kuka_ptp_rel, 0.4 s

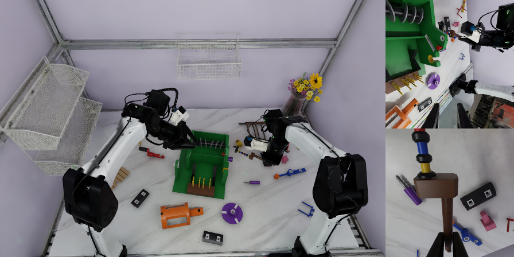R joints 7 104 83 -64 2 -53, 352 -262 102, 7 -3 -100, 86 -50 8, 9. L joints -21 103 101 -64 47 -22, 329 44 259, -2 -79 -62, -17 -61 78, 22. Camera -116 60 878, 64 -2 -77, -2 -100 0

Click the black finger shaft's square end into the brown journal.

R: PTP_REL {A1 -0.04, A2 0.28, A3 -8.01, A4 7.66, A5 -0.03, A6 -0.09}
R: GRIP(0.0)
